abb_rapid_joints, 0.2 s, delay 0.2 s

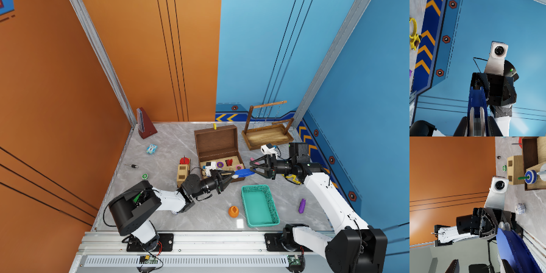R joints 1 66 52 -36 -76 43, 235 -138 261, 14 97 -19, -6 -19 -98, 39. L joints -52 91 28 70 17 -107, 224 -58 211, 36 -93 11, 21 19 96, 19. Camera -127 59 879, 65 1 -76, 0 -100 -1
T_ROB_R: MoveAbsJ [1.0,65.7,51.8,-35.5,-75.6,42.6], vmax, fine, tool0;
T_ROB_R: g_MoveTo 39.1;
T_ROB_L: MoveAbsJ [-52.1,90.7,27.8,69.6,17.1,-106.8], vmax, fine, tool0;
T_ROB_L: g_MoveTo 18.7;

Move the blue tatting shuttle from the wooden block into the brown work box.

T_ROB_R: MoveAbsJ [-5.5,72.1,57.5,-64.6,-75.6,18.8], vmax, fine, tool0;
T_ROB_R: g_MoveTo 41.0;
T_ROB_L: MoveAbsJ [-52.0,90.6,27.5,78.6,16.7,-107.3], vmax, fine, tool0;
T_ROB_L: g_MoveTo 0.0;
